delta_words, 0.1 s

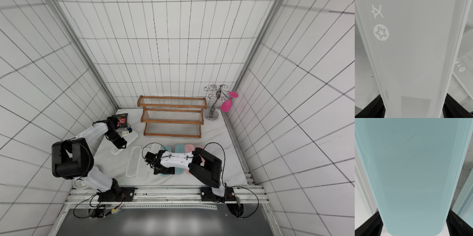R -81 775 181, 1 100 -1, 100 -1 1, 84. L -417 717 351, 0 100 -1, 79 0 -62, 72. Camera 791, 0 76 65, 100 0 0

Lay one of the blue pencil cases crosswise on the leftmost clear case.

R left 4 down 3 away 12 tipaway 1 ccw 2 close 1 L left 1 down 1 near 1 tipaway 0 close 40
